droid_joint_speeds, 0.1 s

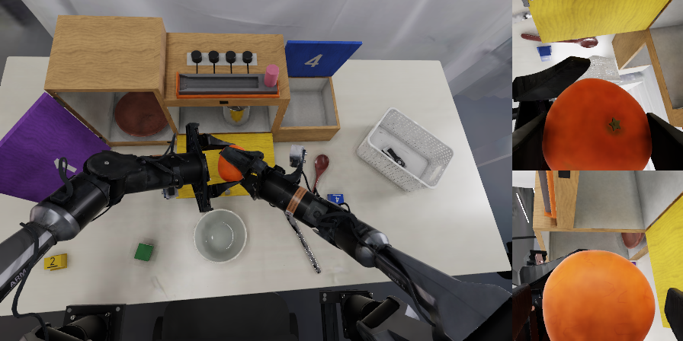R joints 31 93 -34 -33 -47 108, 319 -17 199, 58 78 -21, -10 -18 -98, 99. L joints -24 96 -57 -84 44 -54, 320 -8 200, 24 -83 -50, 96 14 23, 67. Camera 150 -6 707, 29 -10 -95, -5 -99 9

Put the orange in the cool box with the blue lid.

[-0.01, 0.01, -0.01, -0.05, 0.03, 0.04, 0.06, 0.00, 0.00, 0.00, 0.00, 0.00, 0.00, 0.38]
